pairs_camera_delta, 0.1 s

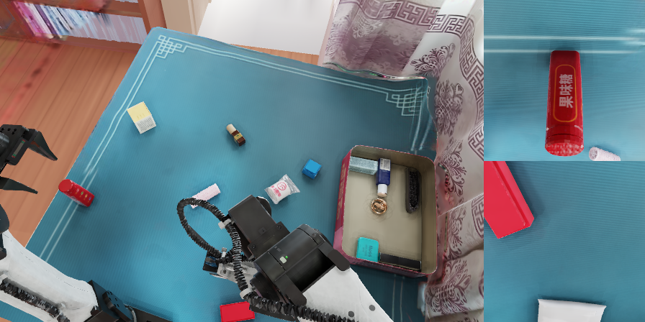R 54 210 550, 0 43 90, 23 -88 42, 52. L -384 23 614, 36 48 80, 28 -87 40, 67. Camera 699, 0 -42 -91

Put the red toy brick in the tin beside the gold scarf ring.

R: position x=-30 y=+17 z=-14 rotation rx=+1.0 ry=-6.7 rz=-8.9 grip=+1 | L: position x=+0 y=+0 z=+0 grip=+1
